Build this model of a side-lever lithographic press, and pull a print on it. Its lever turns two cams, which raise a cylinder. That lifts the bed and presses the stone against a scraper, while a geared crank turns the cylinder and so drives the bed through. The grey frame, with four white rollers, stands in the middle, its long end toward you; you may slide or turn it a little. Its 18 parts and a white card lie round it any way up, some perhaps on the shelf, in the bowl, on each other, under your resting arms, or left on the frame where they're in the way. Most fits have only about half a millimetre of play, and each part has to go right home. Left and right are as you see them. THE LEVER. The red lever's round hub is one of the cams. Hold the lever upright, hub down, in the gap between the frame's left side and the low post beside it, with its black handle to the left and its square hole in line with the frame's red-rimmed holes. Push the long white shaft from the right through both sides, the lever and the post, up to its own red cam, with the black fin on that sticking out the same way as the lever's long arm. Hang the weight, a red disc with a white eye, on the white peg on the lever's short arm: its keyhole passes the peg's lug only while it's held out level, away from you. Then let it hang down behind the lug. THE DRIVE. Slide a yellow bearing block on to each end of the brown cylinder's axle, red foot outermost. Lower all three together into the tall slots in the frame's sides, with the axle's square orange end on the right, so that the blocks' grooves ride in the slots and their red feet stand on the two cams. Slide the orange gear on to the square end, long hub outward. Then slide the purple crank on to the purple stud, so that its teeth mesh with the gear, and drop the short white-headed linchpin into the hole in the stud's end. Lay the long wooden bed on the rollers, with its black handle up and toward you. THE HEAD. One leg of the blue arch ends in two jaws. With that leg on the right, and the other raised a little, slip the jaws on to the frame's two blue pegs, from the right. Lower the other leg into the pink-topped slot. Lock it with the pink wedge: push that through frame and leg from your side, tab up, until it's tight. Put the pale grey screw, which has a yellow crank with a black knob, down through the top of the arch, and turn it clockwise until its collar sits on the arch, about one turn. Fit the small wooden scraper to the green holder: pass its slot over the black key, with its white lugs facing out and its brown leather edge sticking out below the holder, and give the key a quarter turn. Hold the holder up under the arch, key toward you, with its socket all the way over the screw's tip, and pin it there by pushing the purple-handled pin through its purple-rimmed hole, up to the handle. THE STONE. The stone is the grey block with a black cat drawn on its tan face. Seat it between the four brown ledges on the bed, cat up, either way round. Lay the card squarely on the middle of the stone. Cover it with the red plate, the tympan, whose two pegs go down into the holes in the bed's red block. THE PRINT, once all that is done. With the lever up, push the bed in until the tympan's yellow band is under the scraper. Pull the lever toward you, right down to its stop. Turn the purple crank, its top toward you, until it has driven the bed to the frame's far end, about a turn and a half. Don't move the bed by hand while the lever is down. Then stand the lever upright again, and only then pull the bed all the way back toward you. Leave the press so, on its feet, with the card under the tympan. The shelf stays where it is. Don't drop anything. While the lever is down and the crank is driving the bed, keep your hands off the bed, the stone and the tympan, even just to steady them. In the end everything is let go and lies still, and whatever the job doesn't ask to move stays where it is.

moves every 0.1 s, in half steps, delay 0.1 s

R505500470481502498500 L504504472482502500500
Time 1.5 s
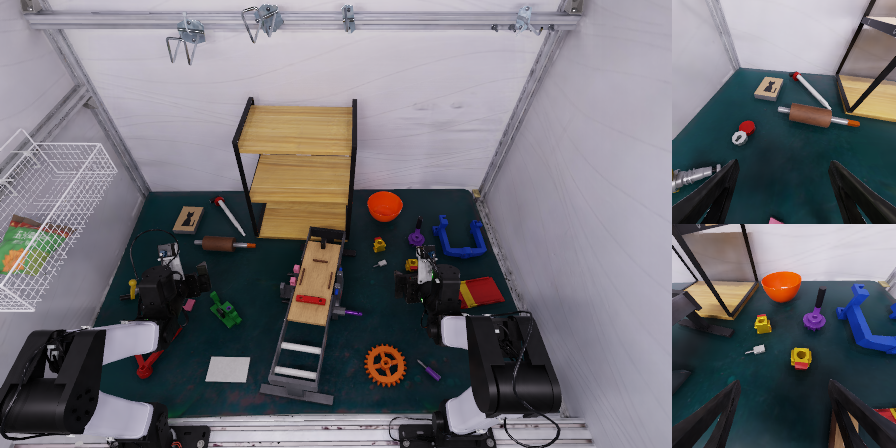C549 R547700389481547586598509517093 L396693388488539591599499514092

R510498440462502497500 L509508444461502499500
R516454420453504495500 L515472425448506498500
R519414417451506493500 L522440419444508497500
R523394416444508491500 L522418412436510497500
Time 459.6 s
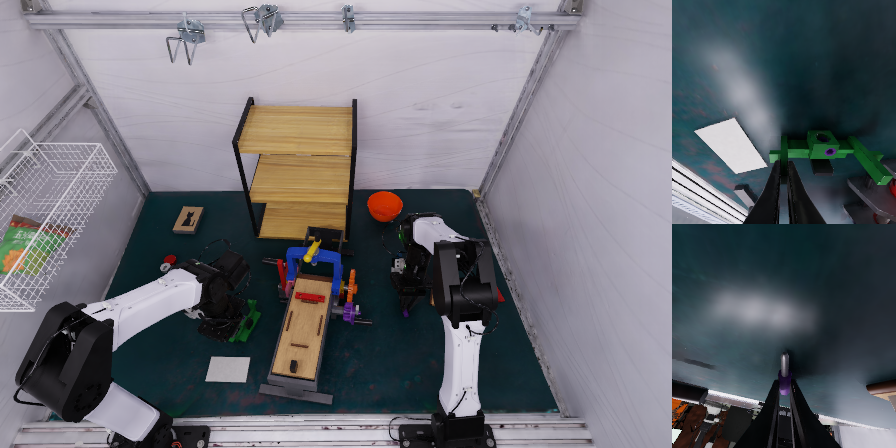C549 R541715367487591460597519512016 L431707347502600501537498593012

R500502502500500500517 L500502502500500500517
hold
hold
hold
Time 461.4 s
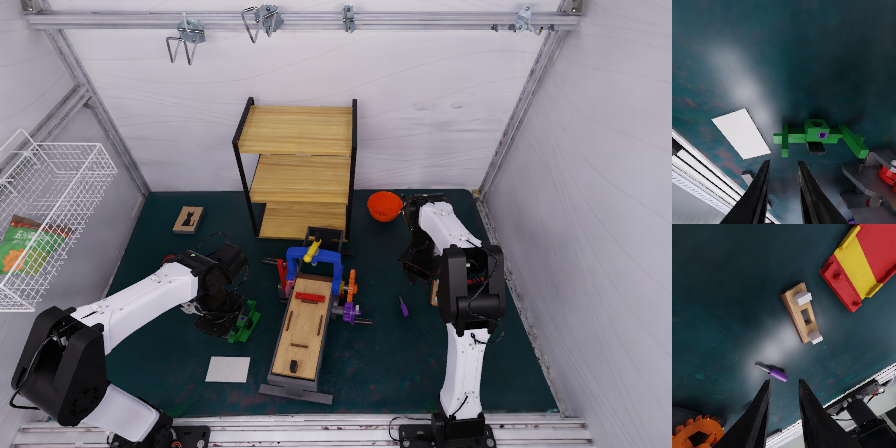C549 R552701378511598483564480426030 L430700346502600500537499593029

R547464542543606438500
R547476540543604438500
R547492534537604438500
R545510524528594444500
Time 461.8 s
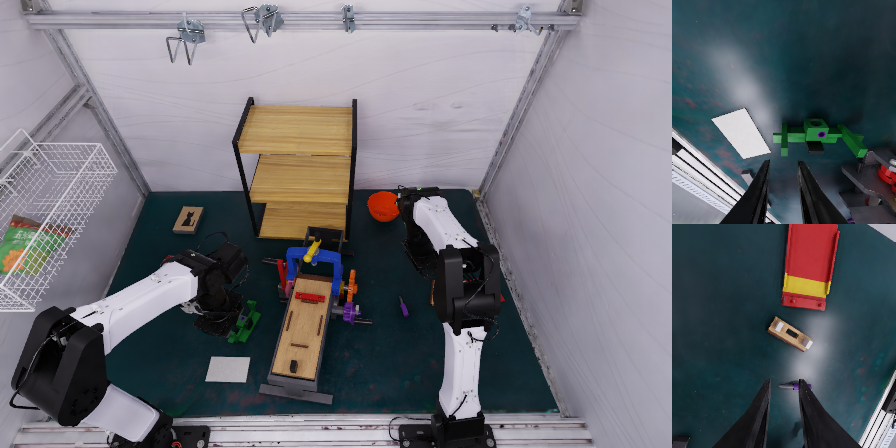C549 R557698385530595491515486402030 L430700346502600500537499593029

R542514521525584449500
R535510516519560459500
R526506514514542466500
R526506504509524475500
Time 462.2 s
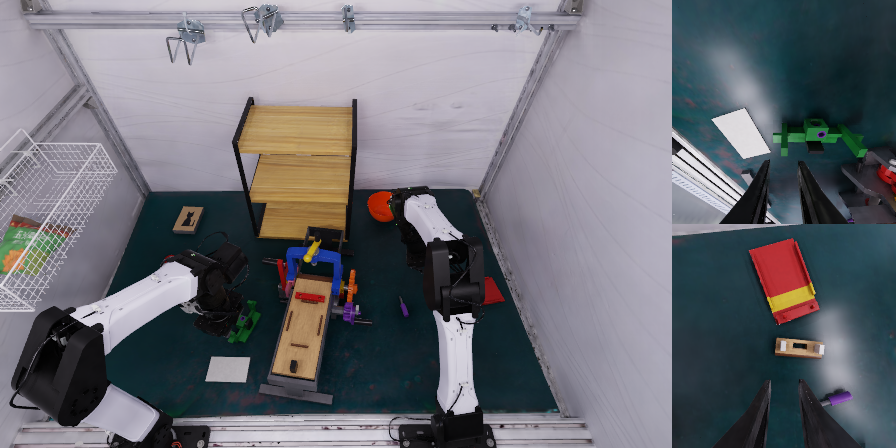C549 R561702389543589486478495403030 L430700347502600500537499593029

R528508495504512483500
R524504490501506487500
R521502493501502487500
R518496498502502489500
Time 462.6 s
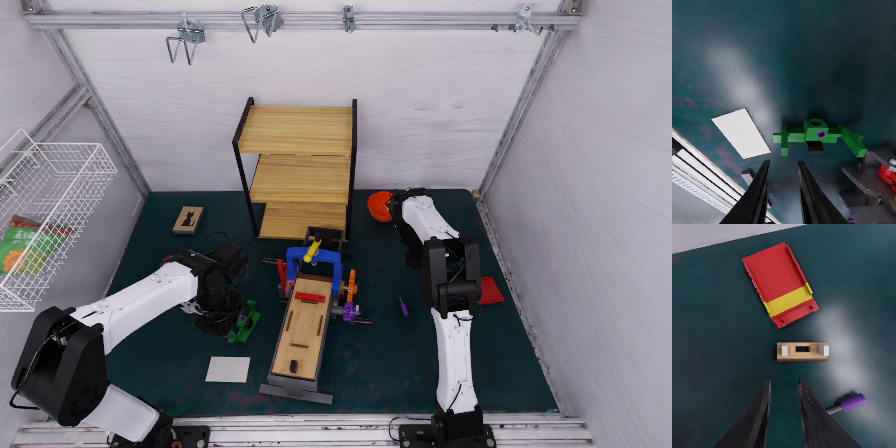C549 R561704389545588485473497404030 L430700347502600500537499593029

R516494498502500489500
R516494498502500489500
R516494498502500489500
R514494497500500492500
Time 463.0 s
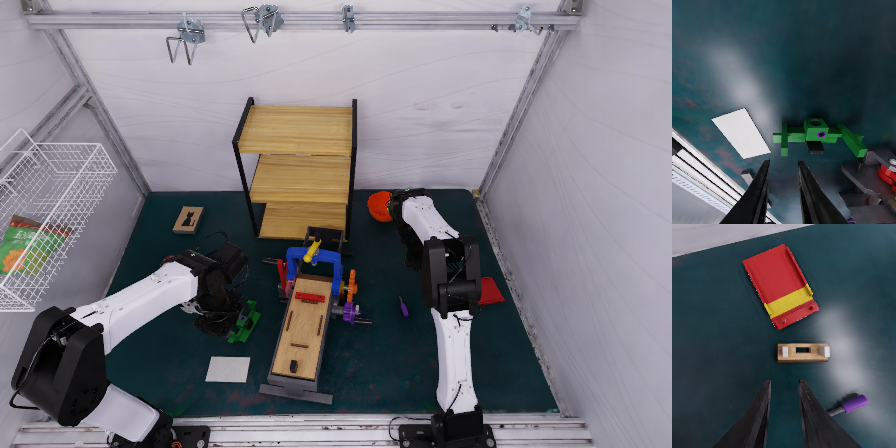C549 R562704389547587485473498404030 L430700347502600500537499593029

R510494498
R506494499
R504496499
R501498498
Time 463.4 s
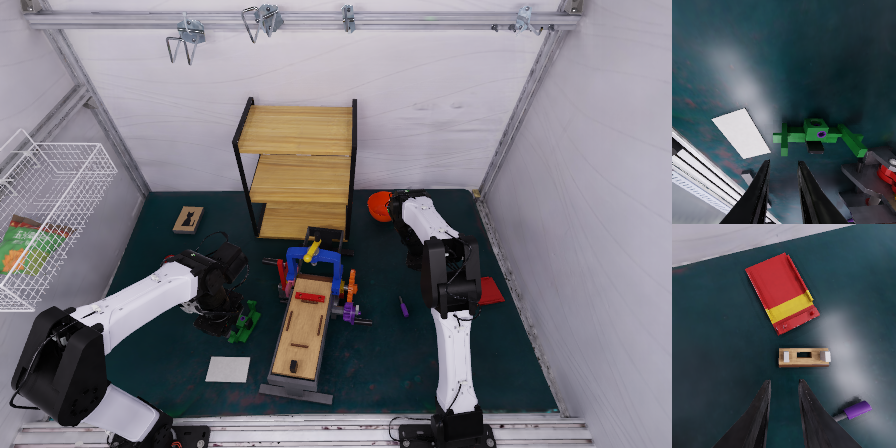C549 R563703389549586485473499404030 L430700347502600500537499593029

hold
hold
hold
R500496500
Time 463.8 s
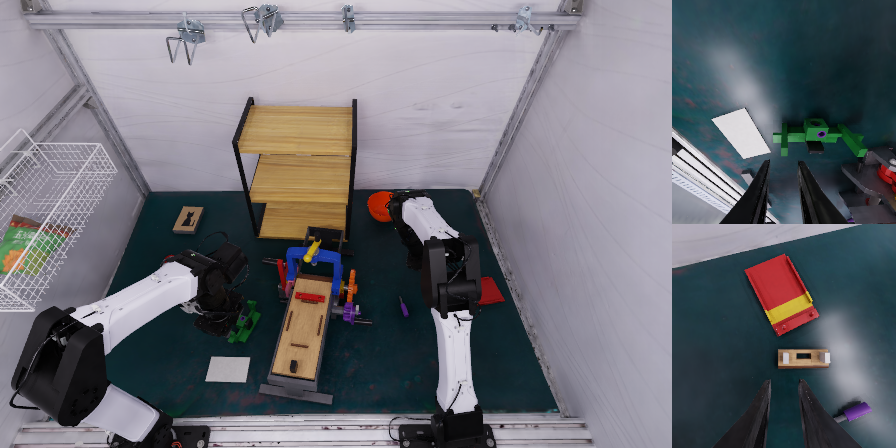C549 R564704388549586485473498404030 L431700346502600500537499593029

R500496500
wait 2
R498496500
R498496500
R505512505507498503500
R511530512513496503500
R518538506513496501500
R521540509511496502500
R520534508508496500500
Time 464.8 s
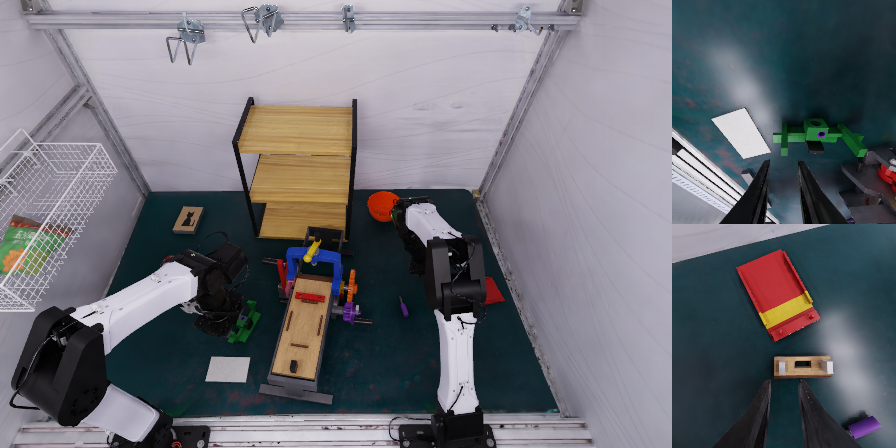C549 R566709386548586486472499404030 L431700346502600500537499593029

R519528504504498501500
R512514505
R506504509504496499500
R500498510504496499500
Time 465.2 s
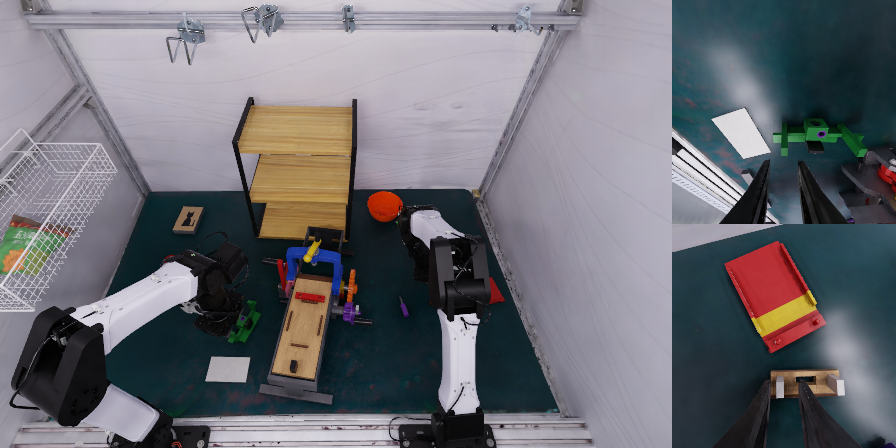C549 R569713385548587486472500404030 L431700346502600500537499593029

R500498508
R500496508
R500496508
R499496506
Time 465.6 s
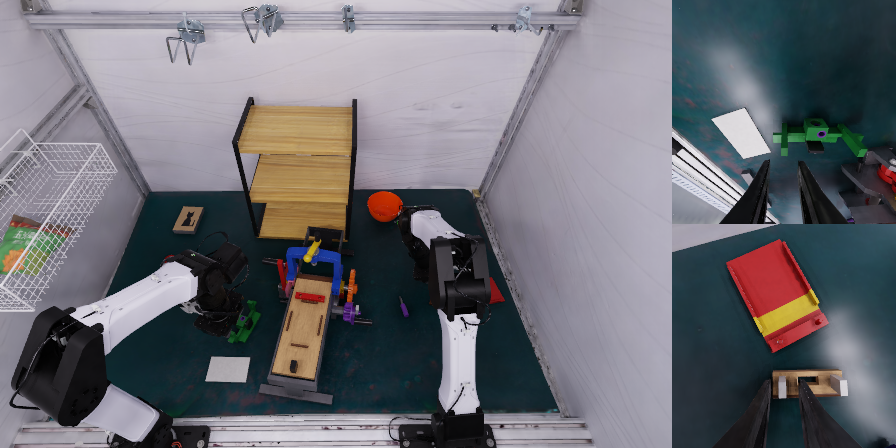C549 R569713386548587486472500404030 L431700346502600500537499593029

R499496506
R499496504
hold
hold
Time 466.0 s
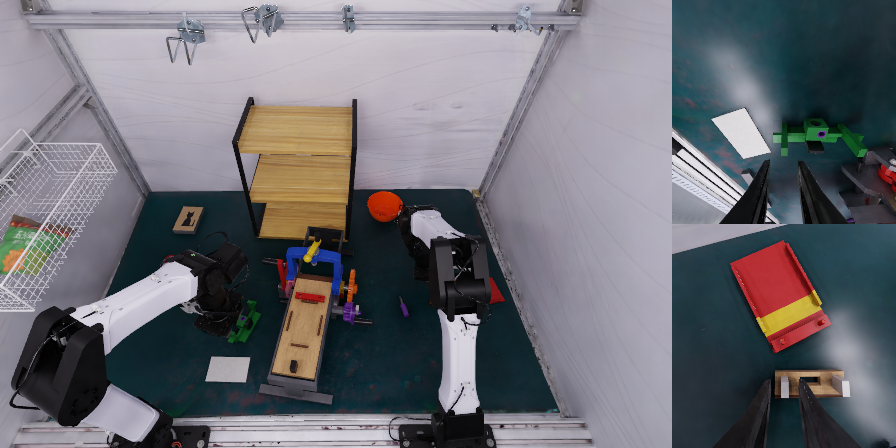C549 R569713386548586487473501404030 L431700346502600500537499593029

hold
R500500502502500501470
R500502502502500501470
R500504500500500502489
R499506496498500500493
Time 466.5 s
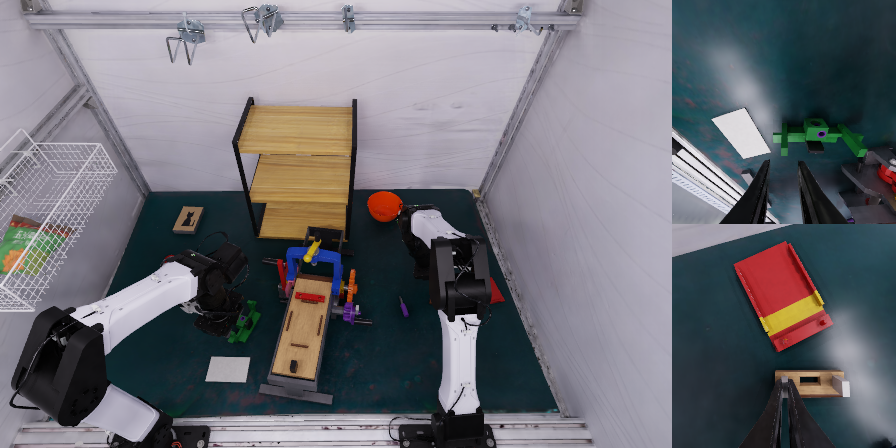C549 R569712387548587489473502404007 L431700346502600500537499593029

R499506494498500500493
R499506494496500501493
R499506494
R499506494
R499506494
R499506494
R499506494
R499506494
R499506494
R499506494
R499506494
R499506496
R499504496
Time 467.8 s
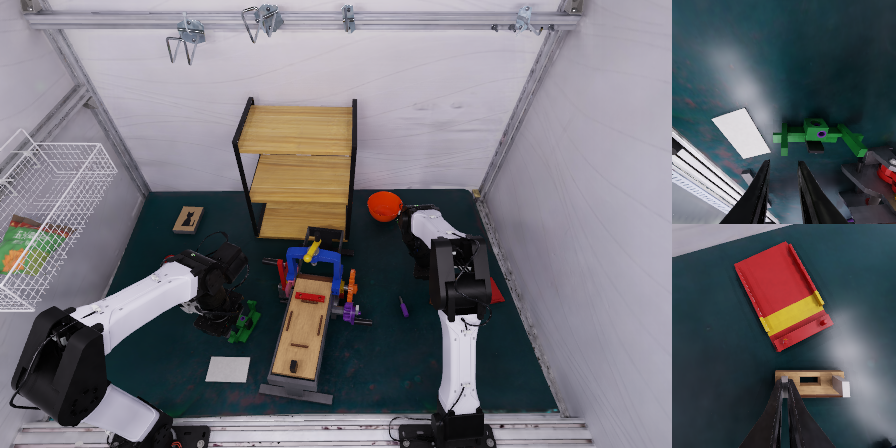C549 R569712386548587488473502404007 L431700346502600500537499593029

R500504498
R500504498
R500504500
R498504500
R498504500
R498504500
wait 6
R501492498 L499484502503530487500
R501484496 L495468505505560476500
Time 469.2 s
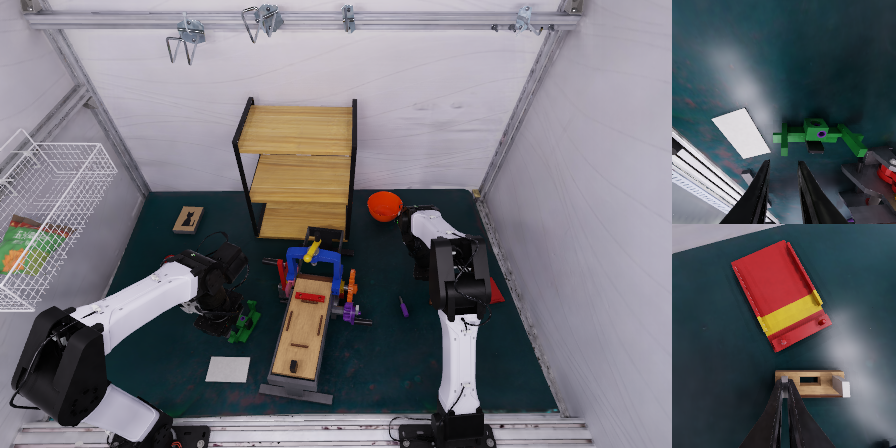C549 R569713386548587488473501404007 L430700347503600500539499592029

R494462485498496500493 L488442517518584465500
R490440476496494499493 L485420524531600458500
R481406455498486500493 L480408527544606459500
R470374443502478501493 L480406527553610465500
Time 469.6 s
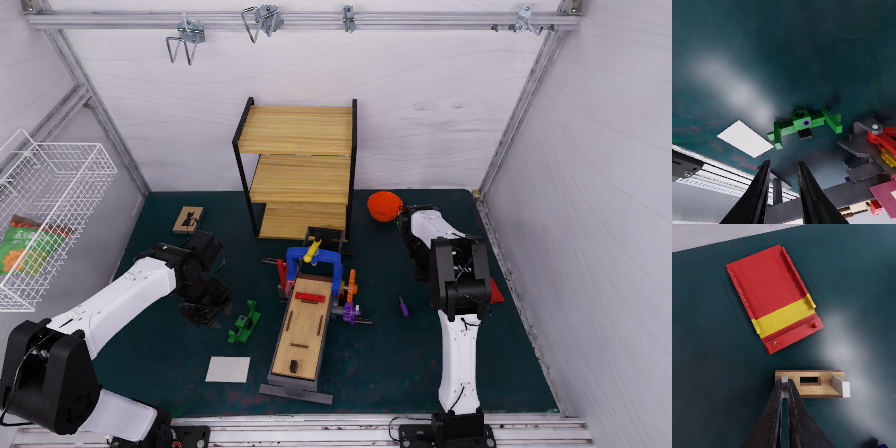C549 R569710383548586484475496403007 L425691353522597507568480571029

R446362429506460501493 L481410525563608473500
R430370422506448501493 L484410526571606479500
R413398418504434499493 L484410528579600487500
R404414424501426498493 L483408533585594494500
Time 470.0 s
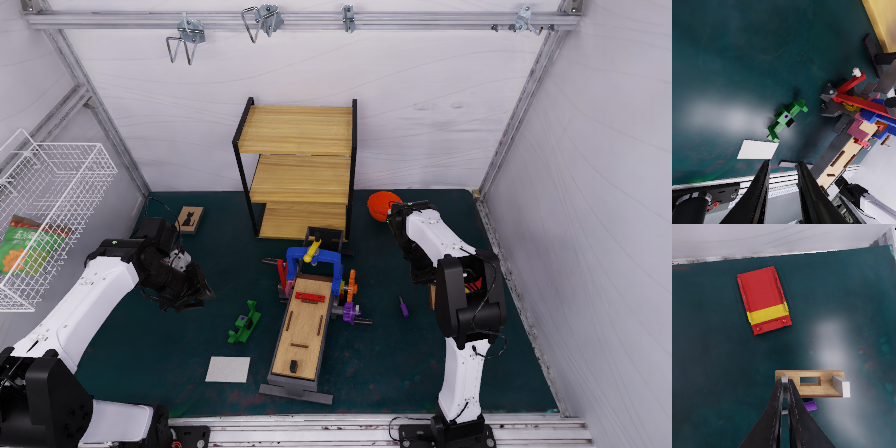C549 R557692371549587498499498400007 L419679358539590521586456525029

R394430433503418497493 L486416528580580499500
R387436440505412497493 L486422528577568504500
R383444448506408499493 L491436523563550506500
R380448454508406498493 L492446520548534505500
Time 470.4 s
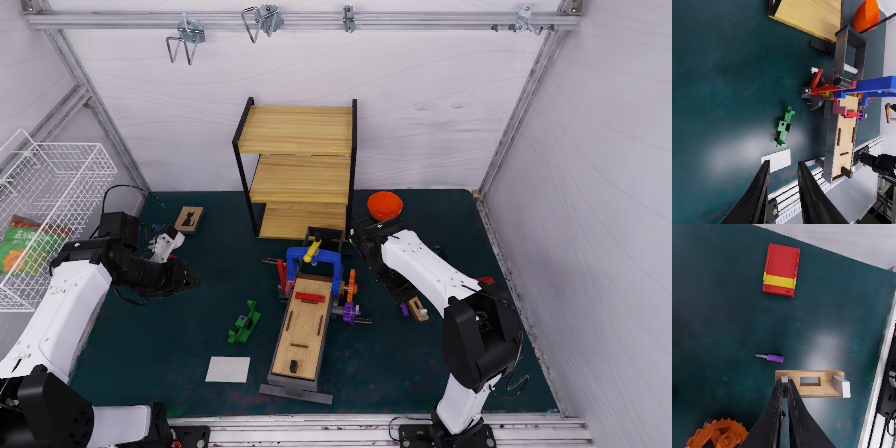C549 R536683360543588519545497411007 L414670361548581534588455484029

R378456461508406500493 L500458516535522502500
R373462466509404502493 L505466513525514500500
R368464472511404504493 L508474508518510500500
R363464475512402505493 L508474508516508498500
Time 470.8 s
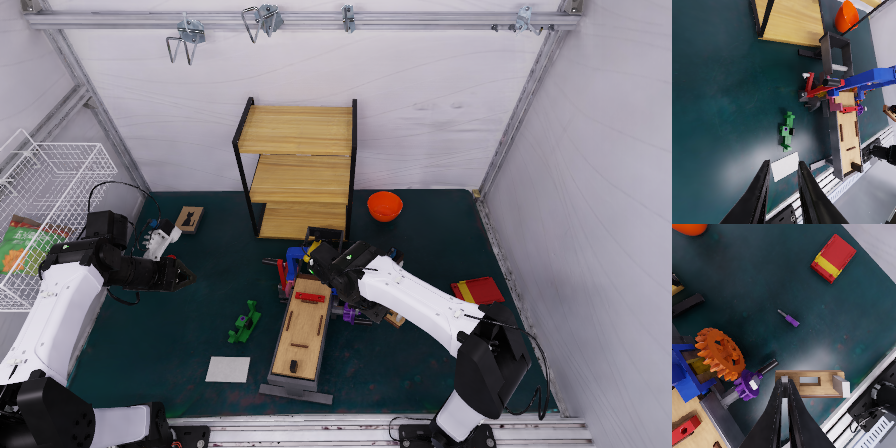C549 R516680352529589536583495445007 L413668362549579537587458474029

R354466475511400510493 L508476508516506498500
R348462476509400512493 L508476508516504496500
R342460476508398517493 L506480507512504497500
R332460476509396519493 L505488505508502498500
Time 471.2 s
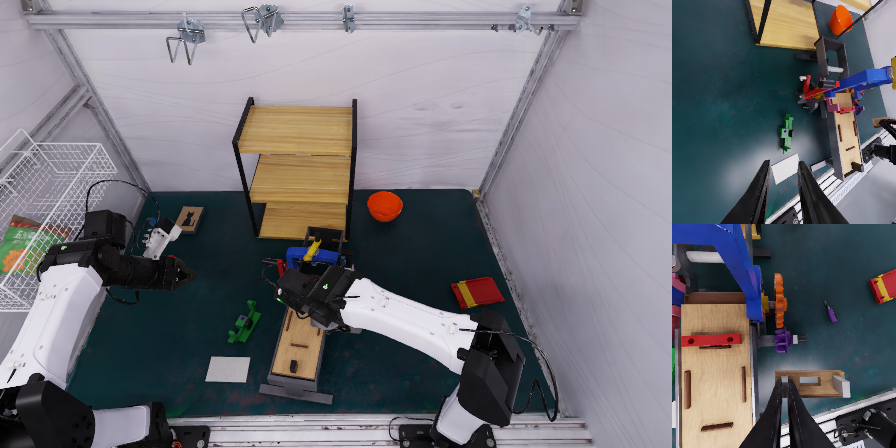C549 R495678346509589544600494493007 L414665363550576541586459470029

R328468475509394519493 L501496504
R325474474508394517493
R322478477507392519493
R320478479507392521493
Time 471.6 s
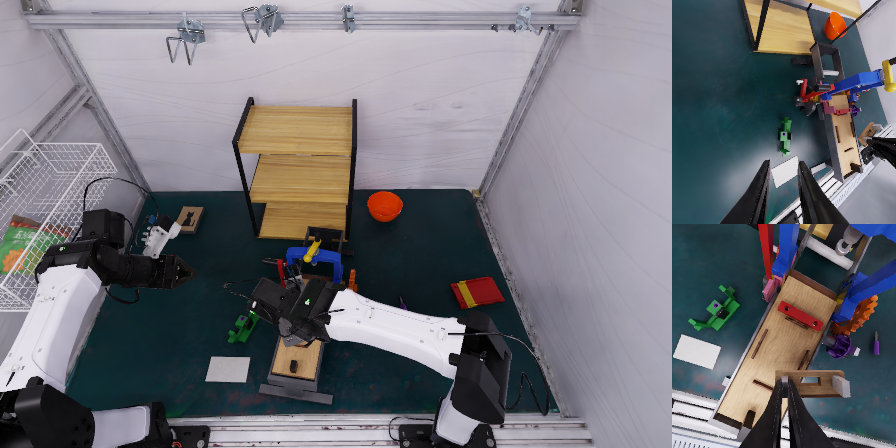C549 R471680340483591538587496549007 L415664364551575542586459469029

R321486491507392523493
R321492499510394524493
R336510518510406526493
R350522536510420526493
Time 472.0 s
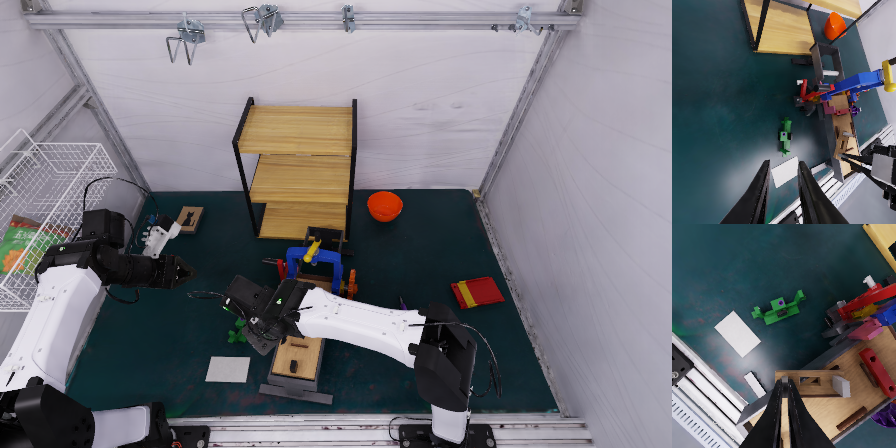C549 R451686339468591525558499581007 L415664364551575542586459469029

R386526548508444527493
R410524552508462527493
R432510543508476525493
R441500537508482525493
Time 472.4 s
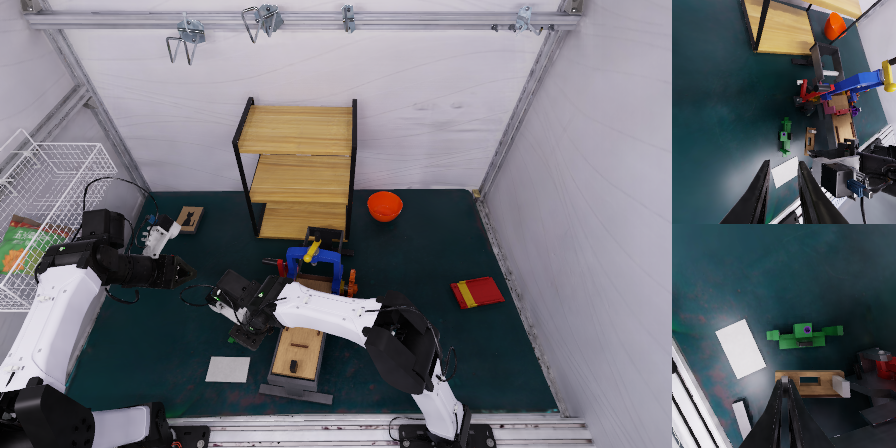C549 R442698345463592516540500592007 L414664364551575542586459469029

R448494531508488525493
R452492532508490525493
R458494524507494521493
R467502518504496518493
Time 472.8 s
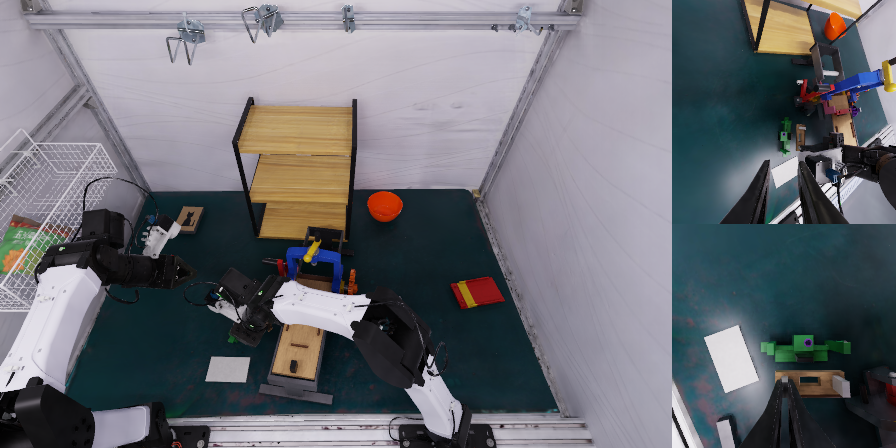C549 R440702348460591515536500593007 L414664364551575542586459469029

R472500511504498516493
R473492508504498516493
R474484510504498518493
R472478511504498518493
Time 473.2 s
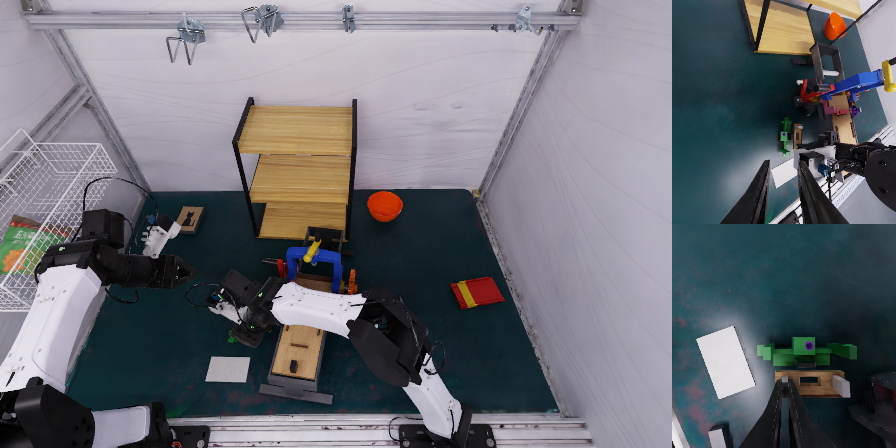C549 R440704348461591515536500593007 L414664364551575542586459469029

R474480510504498518493
R472478511504498518493
R476480510504498516493
R481480509505500511493
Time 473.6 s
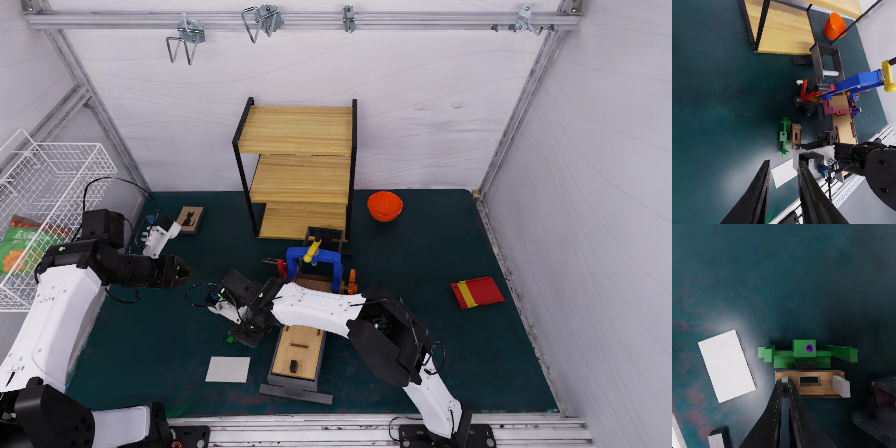C549 R438704349457589515536501593007 L414664364551575542586459469029

R487484505504500509493
R493488504
R498490500
R500488500
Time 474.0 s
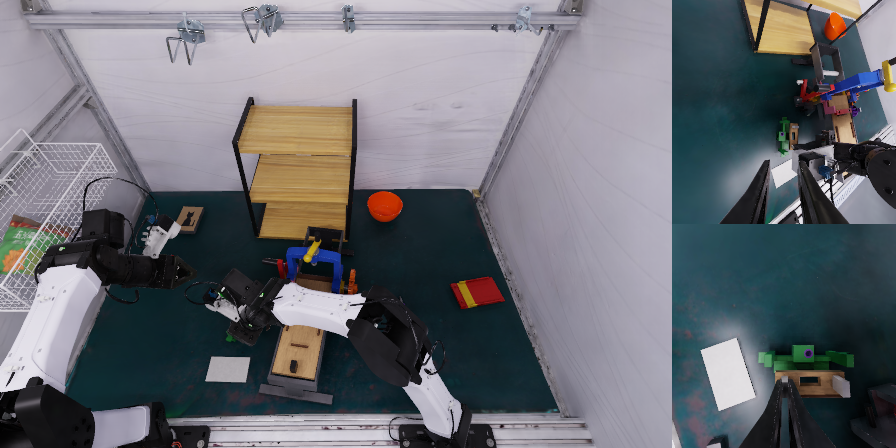C549 R436703350454587516535501594007 L414664364551575542586459469029

R500490500
R502490500
R502490500
R502490500
R502492500
R502492500
R502496500
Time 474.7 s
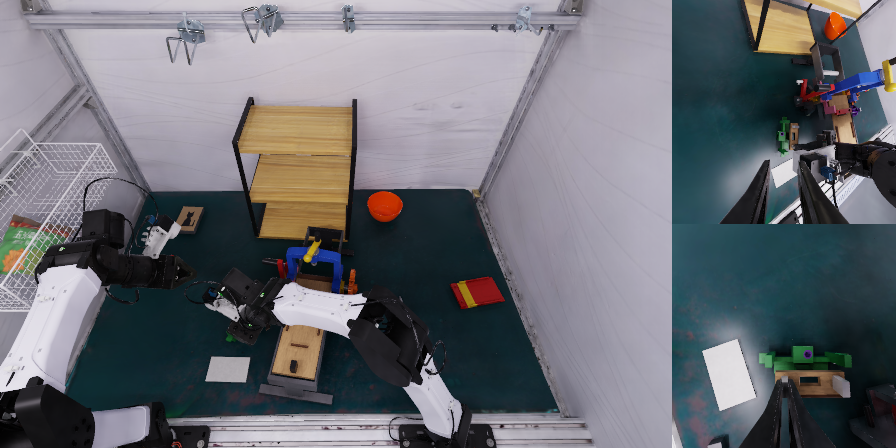C549 R436702350453587517535501594007 L414664364551575542586459469029

hold
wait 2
R496506499498500499493
R492508500495502497493
R485510499495502497493
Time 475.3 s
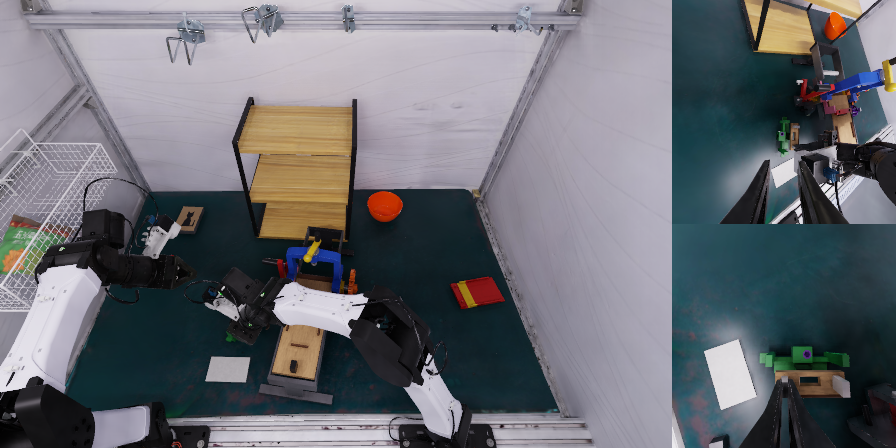C549 R436702349454587516535501594007 L414664364551575542586459469029

R485508499
R486514501
R492524500495502497493
R494526499495502495493
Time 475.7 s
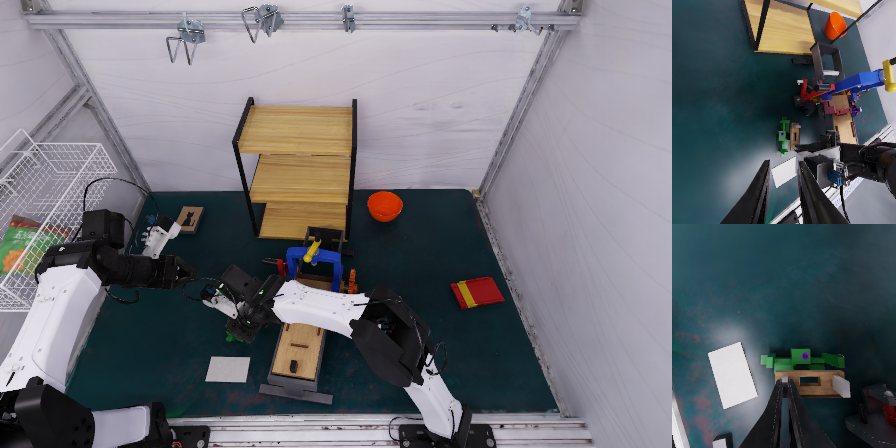C549 R436700350453587517536501593007 L414664363551575542586459469029

R491526498495502497493
R491524498495500497493
R494522499
R496514501
R498506499
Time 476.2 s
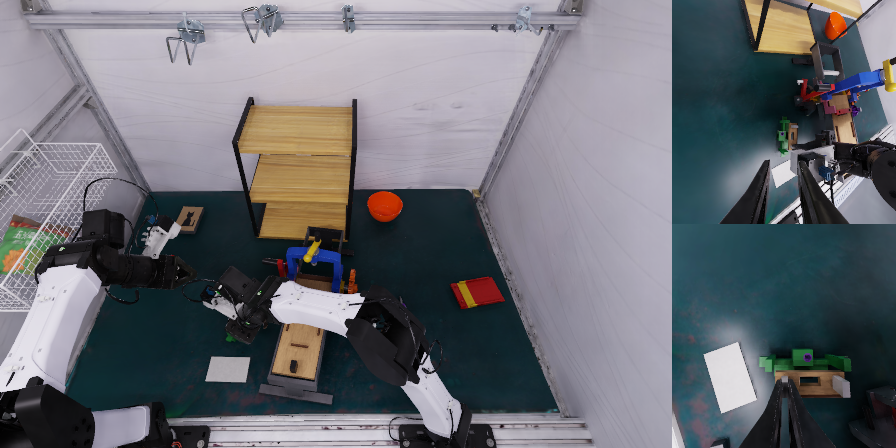C549 R435703350454588515536502593007 L414664363551575542586459469029

hold
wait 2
R496500501
R494504499500502502493
R494508501
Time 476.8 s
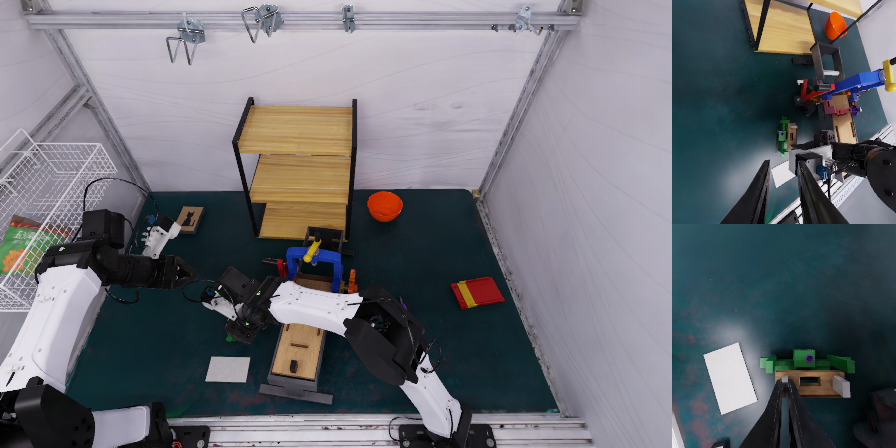C549 R434703350454587515536503593007 L414664363551575542586459469029

R498512500
R498514500
R500516500500500500493
R500516500
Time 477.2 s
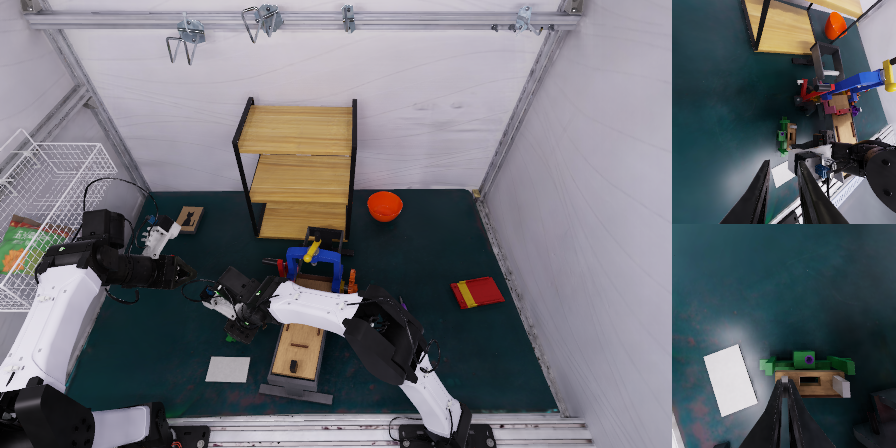C549 R434703350454587515537503593007 L414664363551575542586459469029

R502516500
R501514498
R502512500
R502510500
